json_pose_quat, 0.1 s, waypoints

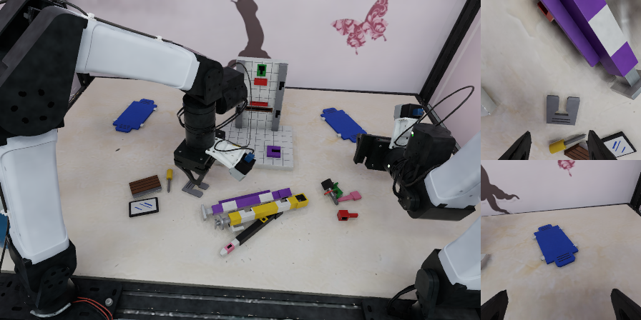R 370 -300 95, 96 2 -27, 0 -100 -10, 94. L 268 101 62, 5 5 -100, -94 33 -3, 54. Camera -193 5 543, 72 2 -69, 5 -100 3
{"right": {"position": [0.370, -0.300, 0.095], "rotation": [0.039, -0.796, 0.031, -0.604], "gripper": 0.094}, "left": {"position": [0.268, 0.101, 0.062], "rotation": [0.034, -0.579, 0.815, 0.005], "gripper": 0.054}}

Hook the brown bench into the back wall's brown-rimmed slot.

{"left": {"position": [0.269, 0.117, 0.065], "rotation": [0.052, -0.721, 0.691, -0.015], "gripper": 0.062}}
